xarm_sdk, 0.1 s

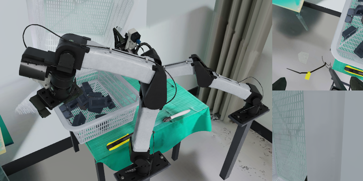R 409 190 391, 64 18 75, 16 -98 10, 17. L 163 537 302, 43 19 -88, 37 -93 -2, 92. Camera -435 606 781, 68 -41 -60, -52 -86 0
right.set_servo_cartesian([408.9, 189.6, 391.3, 7.3, -40.9, -175.7])
right.set_gripper_position(157)
left.set_servo_cartesian([163.2, 537.0, 302.3, -178.9, -27.8, 21.0])
left.set_gripper_position(850)

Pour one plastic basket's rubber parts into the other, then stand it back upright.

right.set_servo_cartesian([407.7, 191.7, 391.8, 7.6, -40.6, -175.1])
right.set_gripper_position(0)
left.set_servo_cartesian([163.4, 537.1, 302.3, -179.0, -27.8, 21.0])
